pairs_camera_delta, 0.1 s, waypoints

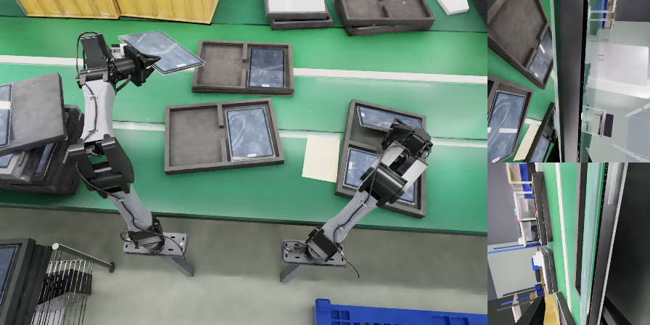R 558 -131 1058, 26 -64 72, -9 73 68, 49. L -271 -317 887, 66 -43 61, 21 -68 -70, 9. Camera 963, 1 -47 -88

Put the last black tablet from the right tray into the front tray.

R: position x=+4 y=-25 z=-21 rotation rx=+3.1 ry=+2.9 rz=-2.6 grip=-2 | L: position x=+0 y=+0 z=+0 rotation rx=+0.2 ry=+0.1 rz=+0.0 grip=-9
